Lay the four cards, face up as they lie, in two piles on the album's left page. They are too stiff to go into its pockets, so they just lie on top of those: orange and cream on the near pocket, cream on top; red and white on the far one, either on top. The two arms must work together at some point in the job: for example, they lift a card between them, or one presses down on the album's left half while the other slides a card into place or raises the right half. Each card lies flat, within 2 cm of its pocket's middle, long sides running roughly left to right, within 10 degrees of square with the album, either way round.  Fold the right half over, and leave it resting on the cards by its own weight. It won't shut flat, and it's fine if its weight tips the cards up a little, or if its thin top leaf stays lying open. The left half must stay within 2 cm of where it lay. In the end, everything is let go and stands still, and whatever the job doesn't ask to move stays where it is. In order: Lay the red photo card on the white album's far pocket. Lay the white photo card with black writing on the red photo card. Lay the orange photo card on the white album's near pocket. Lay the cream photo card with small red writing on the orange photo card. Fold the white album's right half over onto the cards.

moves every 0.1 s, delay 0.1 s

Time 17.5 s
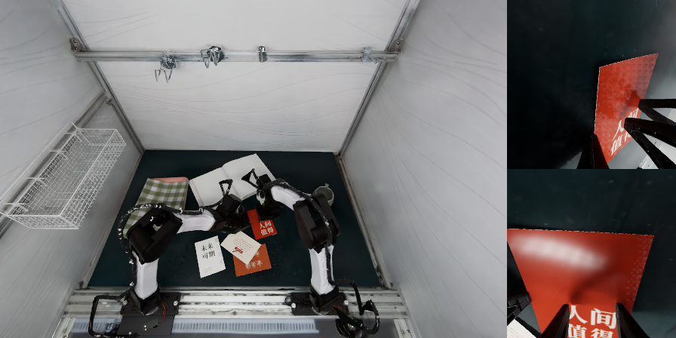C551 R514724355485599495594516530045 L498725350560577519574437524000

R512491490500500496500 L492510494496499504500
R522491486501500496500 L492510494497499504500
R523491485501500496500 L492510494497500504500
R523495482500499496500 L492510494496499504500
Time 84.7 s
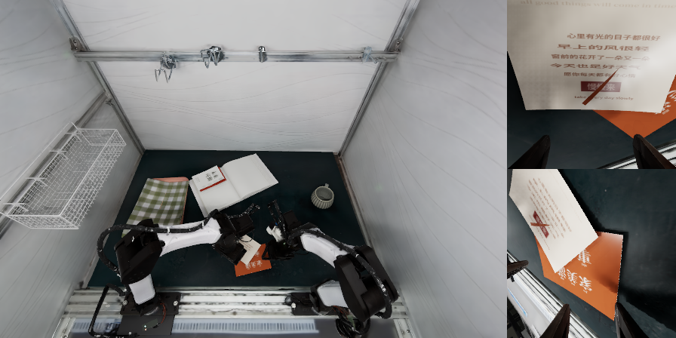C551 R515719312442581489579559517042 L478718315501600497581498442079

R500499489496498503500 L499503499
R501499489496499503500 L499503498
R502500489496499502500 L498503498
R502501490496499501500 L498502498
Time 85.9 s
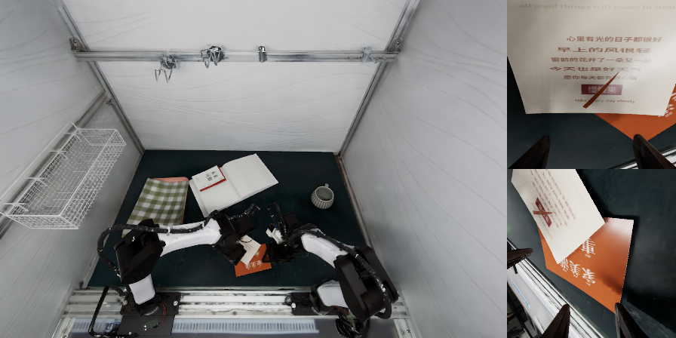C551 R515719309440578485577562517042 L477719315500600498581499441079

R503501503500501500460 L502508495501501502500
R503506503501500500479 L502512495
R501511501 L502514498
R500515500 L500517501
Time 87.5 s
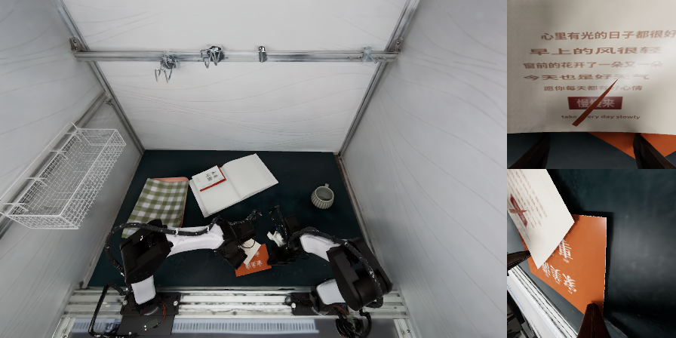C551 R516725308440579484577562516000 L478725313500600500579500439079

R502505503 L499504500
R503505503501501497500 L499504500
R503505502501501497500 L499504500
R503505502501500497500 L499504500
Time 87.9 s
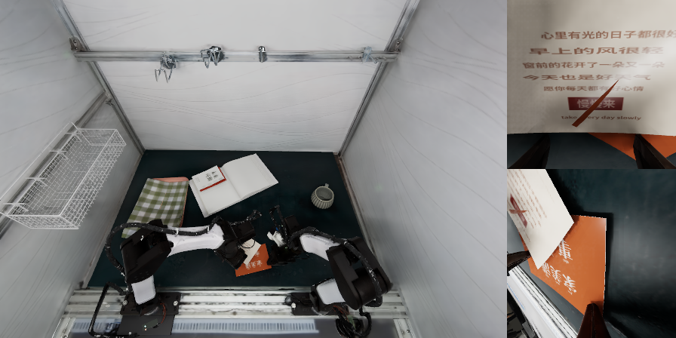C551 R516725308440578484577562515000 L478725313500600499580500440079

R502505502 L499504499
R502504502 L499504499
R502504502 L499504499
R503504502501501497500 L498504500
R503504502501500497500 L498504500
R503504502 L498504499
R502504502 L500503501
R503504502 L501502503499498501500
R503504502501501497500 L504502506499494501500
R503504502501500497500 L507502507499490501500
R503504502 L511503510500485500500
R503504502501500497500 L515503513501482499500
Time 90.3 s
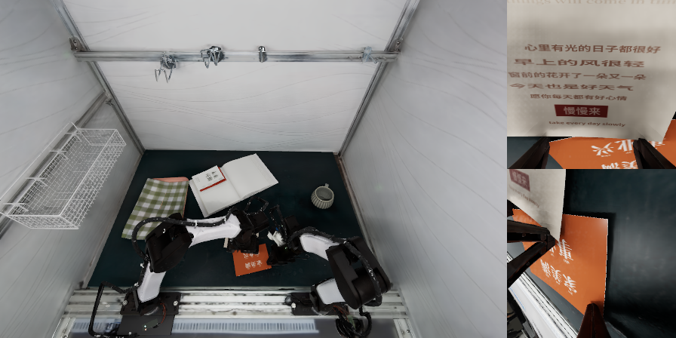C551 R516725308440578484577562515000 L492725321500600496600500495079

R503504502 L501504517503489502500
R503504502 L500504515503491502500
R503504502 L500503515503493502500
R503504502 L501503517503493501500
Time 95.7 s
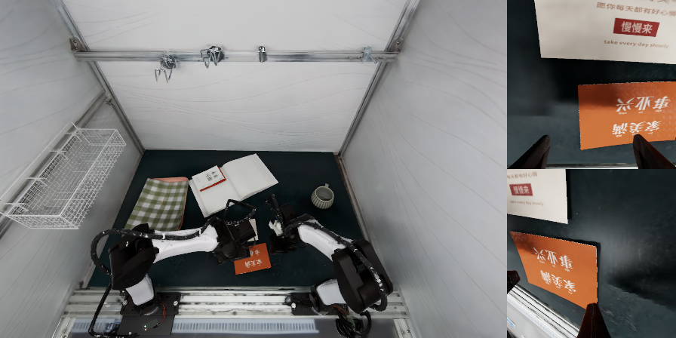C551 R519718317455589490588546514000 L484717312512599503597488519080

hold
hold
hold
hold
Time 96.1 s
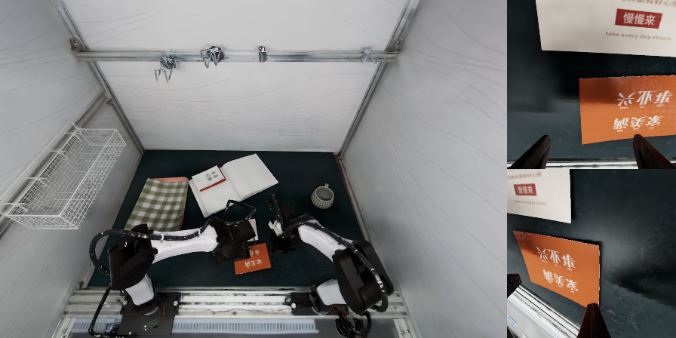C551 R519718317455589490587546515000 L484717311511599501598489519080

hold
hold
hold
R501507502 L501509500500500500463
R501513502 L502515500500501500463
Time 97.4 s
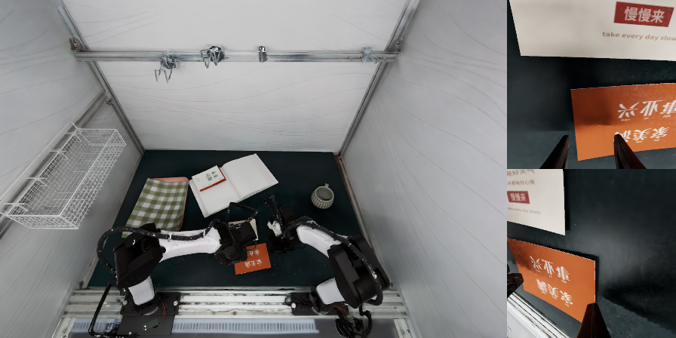C551 R518722319454588493587547517000 L485722311512599502598488518043

R507515494497500496500 L496516498
R507513494497500497500 L496513498
R506511495498500497500 L496510498
R506511495497500497500 L496509498
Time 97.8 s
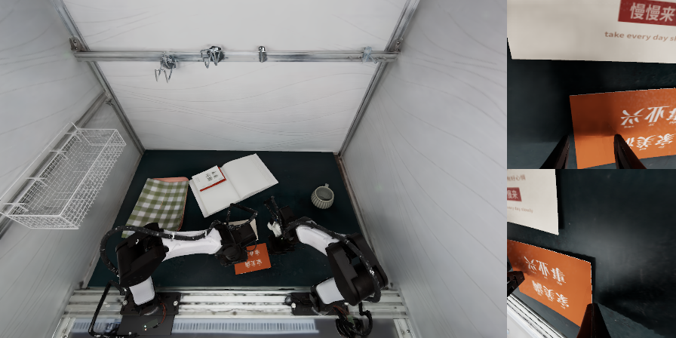C551 R518723319454588492587547517000 L485724311512599502598488518043

R506510495497501497500 L496509497
R506510494497501497500 L495509497
R505508495498501497500 L496508498
R504505498 L497507498
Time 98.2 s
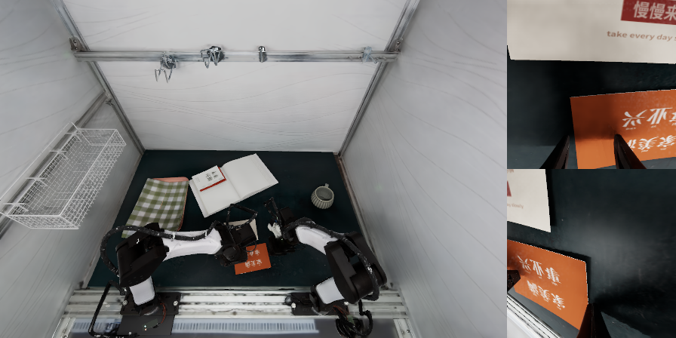C551 R519725317456589490588545516000 L485724311512599502598488518043

R502502500 L497507498
R502502500 L497506498
R501502500 L497507498
R502502500 L497507498
R502502500 L497507498
R502502500 L497507498
R501502500 L497507498
R501502500 L497507498
R501502500 L497507498
L497507498
L497507498
R501503500 L497507498
R501505500 L497507498
R501505500 L497507498
R501505500 L497507498
R502505499 L497507498
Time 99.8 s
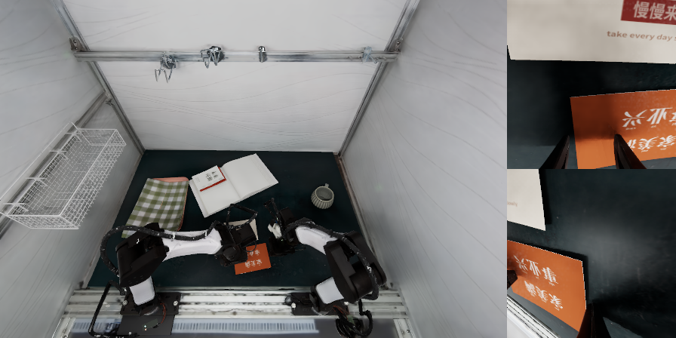C551 R519725317455589490587546516000 L485724311512599502598488518043

R502505499 L497507498
R502505499 L497507498
R502505499 L497507498
R502505499 L497507498
R502505499 L497507498
R502505499 L497506498
R502505499 L497507498
R502505499 L497507498
R502505499 L497507498
R503505499 L497507498
R504506498 L501506499
R505506498499500498500 L505505499499499502500
R505506497499500497500 L509504500
R505506496499499497500 L512504501
R505506496499500497500 L514504502
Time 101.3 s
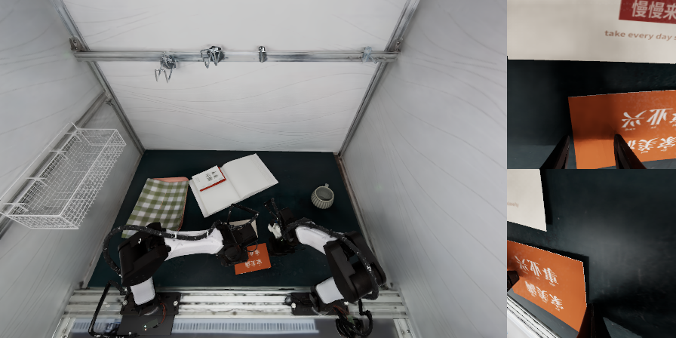C551 R519725317455589491587546516000 L486725311510599501598490518043

R506506496499500497500 L514504502
R506506496499500497500 L514504502
R505506496499500497500 L515504502
R505506496499499497500 L513503502
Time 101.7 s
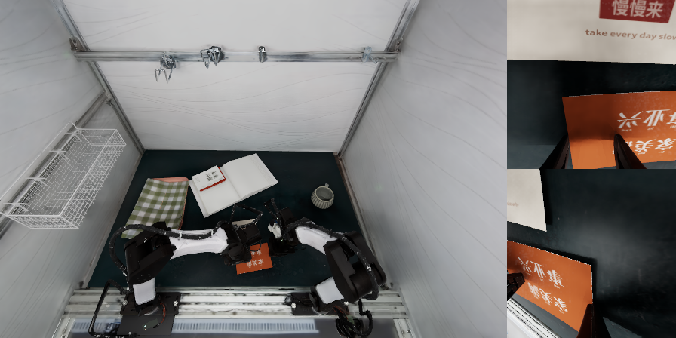C551 R519725317455589491587546516000 L488725311508600501598492518043

R505506496499500497500 L514502502
R506506496499500497500 L514501502501500497500
R506506496499500497500 L515501502501500497500
R506506496499500497500 L514499502501500496500
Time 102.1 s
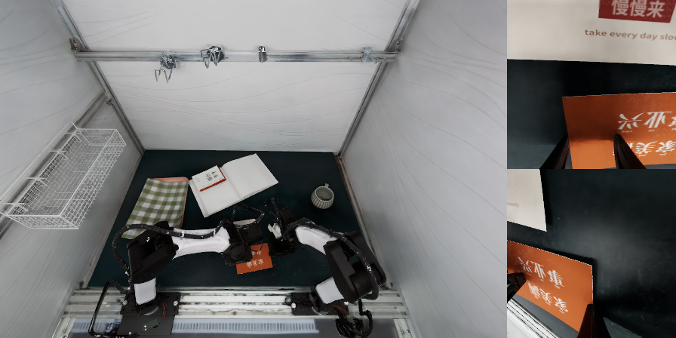C551 R519725317455589491587546516000 L488725311506600501598494518043

R505506496499499497500 L513498502501499496500
R505506496499499497500 L513494502501499496500
R505506496499500497500 L512491501500499497500
R505506496499500497500 L512486501500499497500
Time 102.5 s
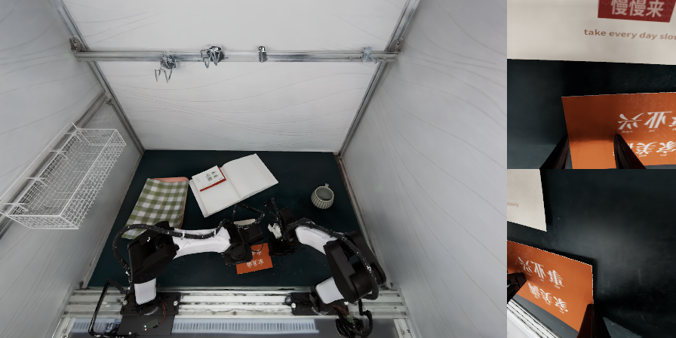C551 R519725317455589491587546516000 L488725311506600501598494517043

R506506496499500497500 L512480501500499497500
R506506496499500497500 L514474503501499495500
R506506496499500497500 L516470504502499494500
R505506496499499497500 L516473504502499493500
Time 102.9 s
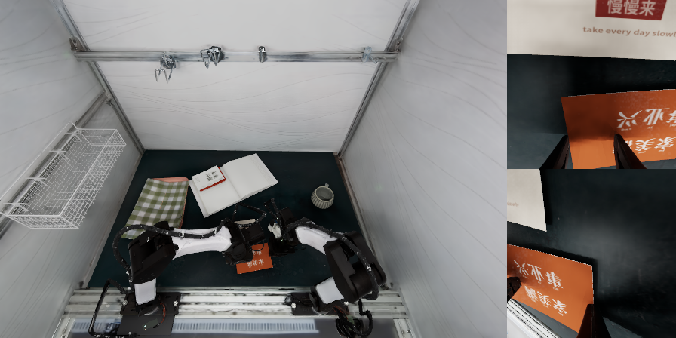C551 R519725317455589491587546516000 L488722311504600500598496517043

R505506496499499497500 L516477504502499493500
R505506496499500497500 L515480504502499492500
R505506496499500497500 L515481504502499492500
R506506496498500497500 L515481504502499492500
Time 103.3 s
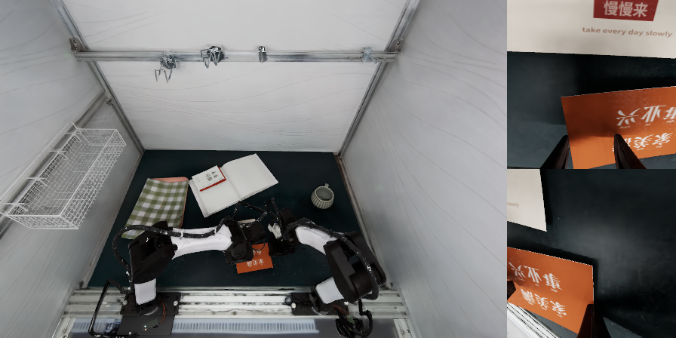C551 R519725317455589491587546516000 L488721311503600499598497517043

R506506496498500497500 L515481505503499492500
R505506496499500497500 L515483505503499493500
R505506496499500497500 L514487504502499493500
R505506496499500497500 L513493504502500494500
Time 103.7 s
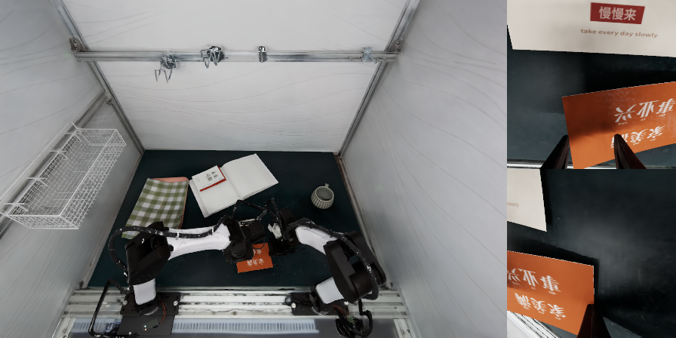C551 R519725317455589491587546516000 L489717311505600500598495518043

R506506496498500497500 L512497504502500495500
R506506496499500497500 L511498504502500495500
R505506496499499497500 L511498503502500495500
R505506496498499497500 L511498503502500495500
R505506496499500497500 L511498503502500495500
R505506496499500497500 L510499503501500496500
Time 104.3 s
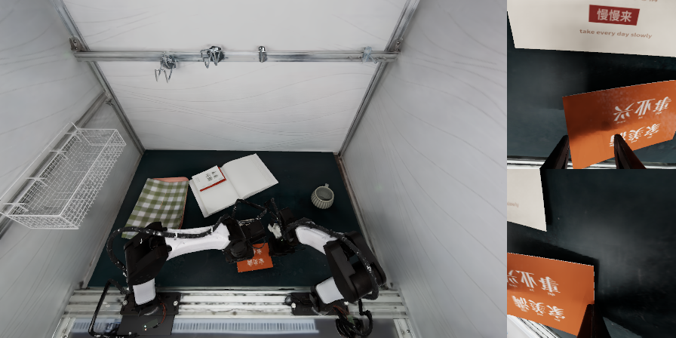C551 R519725317455589491587546516000 L489717311506600500598494519043

R505506496499499497500 L510499504501501496500
R506506496498500497500 L510499504501501496500
R506506496499500497500 L510499504501501496500
R505506496499499497500 L510499503501501496500
R505506496499499497500 L510499503501501496500
R505506496499499497500 L510499504501501496500
R505506496499500497500 L510499504501501496500
R505506496499500497500 L498496501501501496519
R506506496498500497500 L486493499501501496519
R506506496499500497500 L483495498501500498511
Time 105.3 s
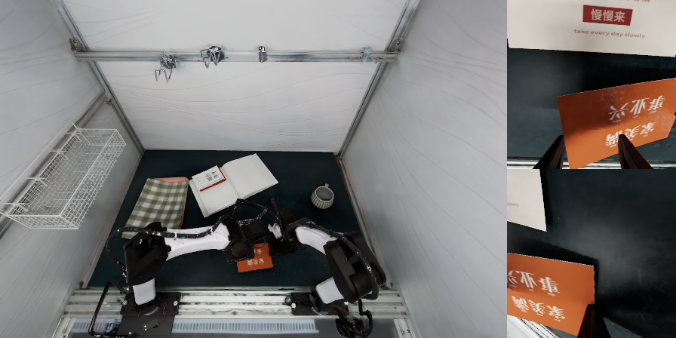C551 R519725317455589491587546516000 L492715312512599502598488518062

R505506496499500497500 L478502496
R505506496498499497500 L474513493497501510500
R505506496498499497500 L462522488494500517500
R505506496499499497500 L457524487493500519500
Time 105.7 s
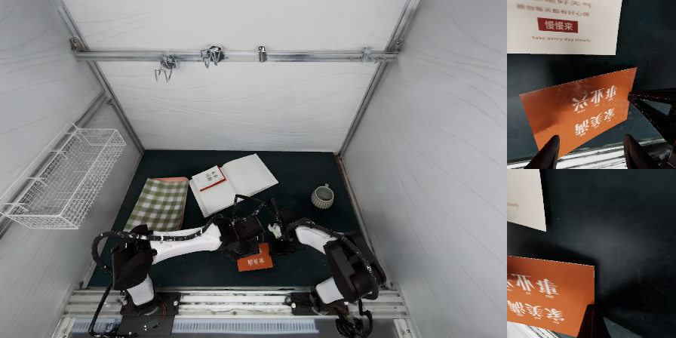C551 R519725317455589491587546516000 L497709314527596507595473517062

R505506496499499497500 L458522486493500519500
R505506496499499497500 L463518488494500517500
R505506496498500497500 L469513491495500514500
R505506496498499497500 L474510493496500512500
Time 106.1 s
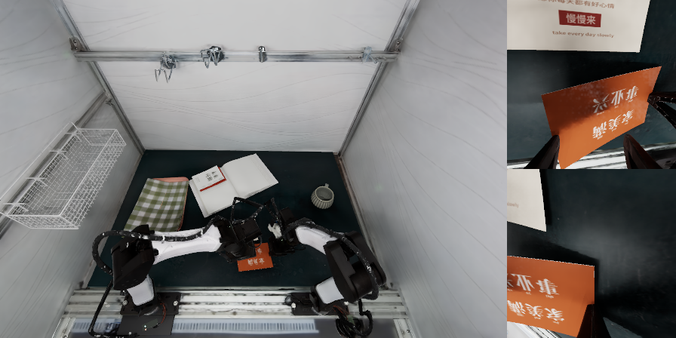C551 R519725317455589491587546516000 L492713312520598504597480517062

R505506496499499497500 L480507494496500510500
R505506496499499497500 L485505494497500508500
R505506496499499497500 L490503495498500505500
R505506496499500497500 L495500497
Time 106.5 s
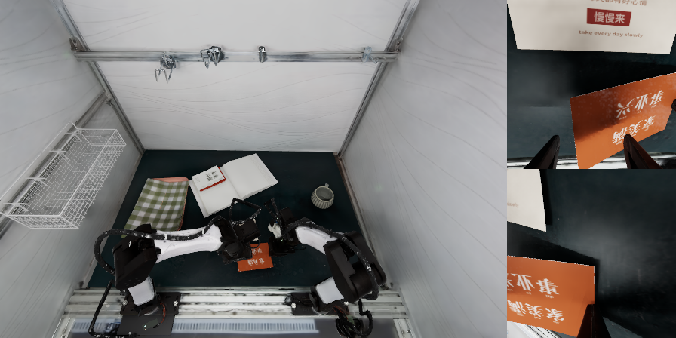C551 R519725317455589491587546516000 L487715311512599502598488517062

R505506496499499497500 L499499499
R505506496499500497500
R506506496498500497500 L501498500
R506506496499500497500 L502498500
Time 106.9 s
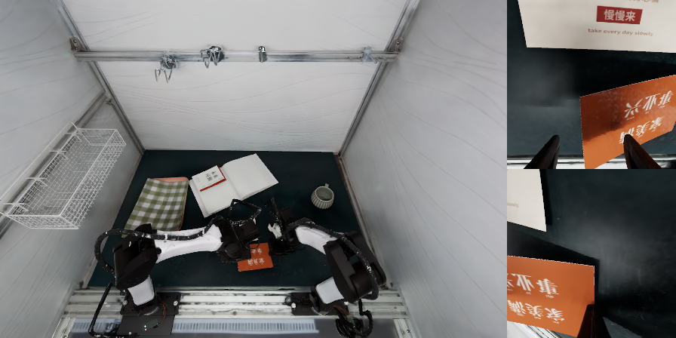C551 R519725317455589491587546516000 L487715311510599501598490517062

R505506496499500497500 L502498500
R505506496498499497500 L502498500
R505506496499499497500 L502498500
R505506496499500497500 L502498500
R505506496498499497500 L501498500
R505506496499500497500 L501498500
R505506496499500497500 L509491502503501486500
R505506496499499497500 L517483504505502472500
R506506496498500497500 L516479503506503464500
R506506496499500497500 L518476505506504459500
R505506496499499497500 L519481505505506458500
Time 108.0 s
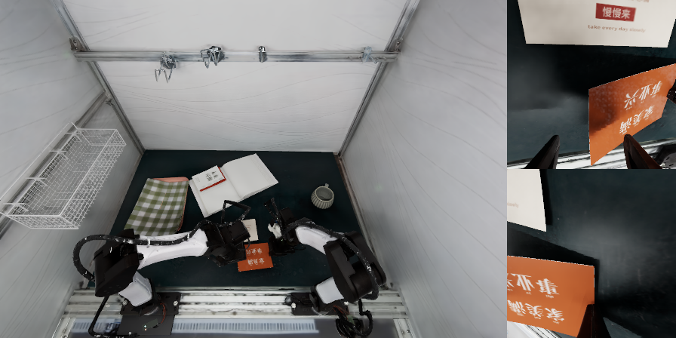C551 R519725317455589491587546516000 L485713310533594505593467516062

R505506496498499497500 L518485504504508457500
R505506496499499497500 L520486503503509458500
R505506496499499497500 L522484503503511459500
R505506496499499497500 L528481505502512461500
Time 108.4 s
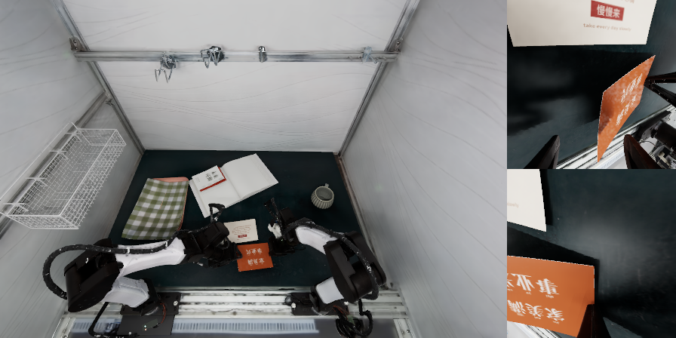C551 R519725317455589491587546516000 L483716310561580503578440516062

R505506496498499497500 L530479506502512464500
R505506496498499497500 L529485506501511473500
R505506496499499497500 L524493504499509481500
R505506496499499497500 L518493503500507486500
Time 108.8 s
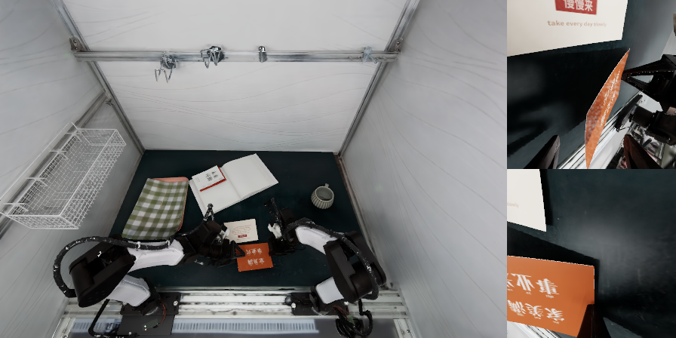C551 R519725317455589491587546516000 L489716311577564496564424514062

R505506496499499497500 L513490502501505489500
R505506496499500497500 L511488502502504491500
R505506496499499497500 L508489501502503493500
R505506496498500497500 L507491501502503494500
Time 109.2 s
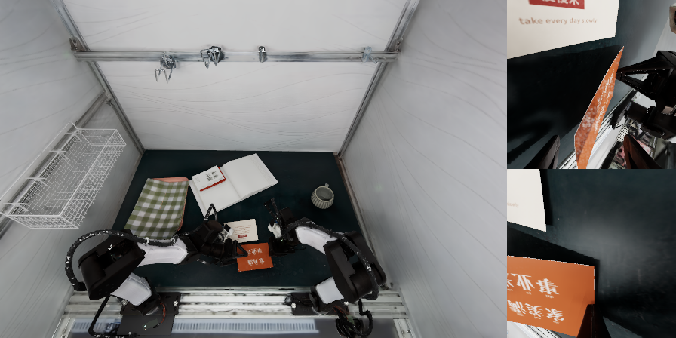C551 R519725317455589491587546516000 L490715311579561494561422513062

R506506496498500497500 L507492501502502494500
R505506496499500497500 L506493502502502495500
R505506496499499497500 L503496501501501497500
R505506496498499497500
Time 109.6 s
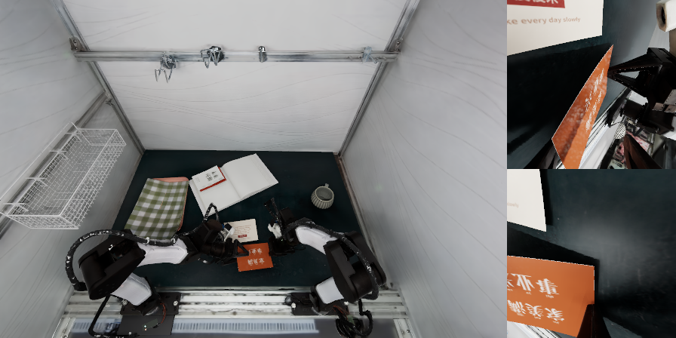C551 R519725317455589491587546516000 L492713311582557494557419511062

R505506496499500497500
R505506496499499497500
R505506496499499497500
R506506496499500497500
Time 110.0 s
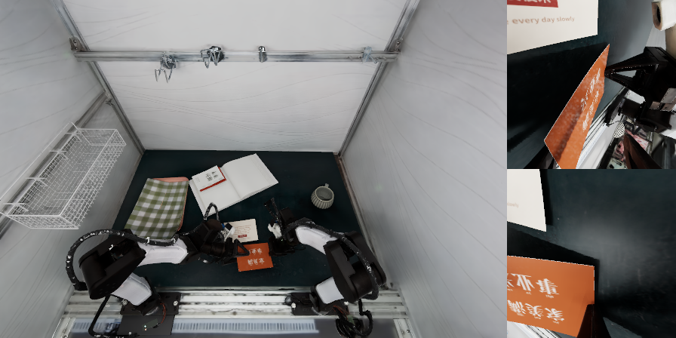C551 R519725317455589491587546516000 L492713311582556493557418511062

R505506496499500497500
R505506496499499497500
R505506496498499497500
R506506496499500497500
R505506496499499497500
R502505498499499499500 L503496502502500495460
R499503500500499501500 L506491504504501489460
R500502500 L506490504505501485460
R502501499 L507487504506501483477
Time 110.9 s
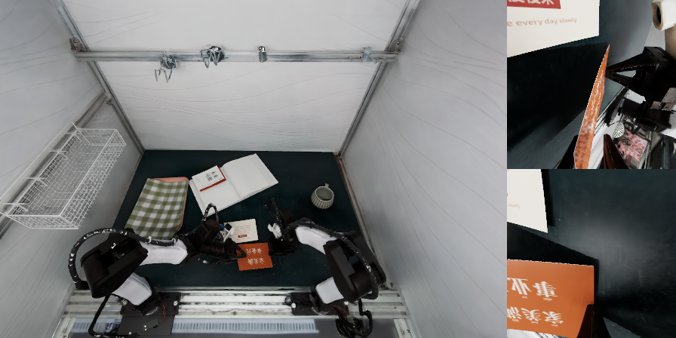C551 R518725318454588491587547516000 L492714312585553494553416510012

R505497499 L507487502505501483488
R507493500 L503494500503500486500
R510480500 L499503497500501492500
R512466501 L496510493497501497500
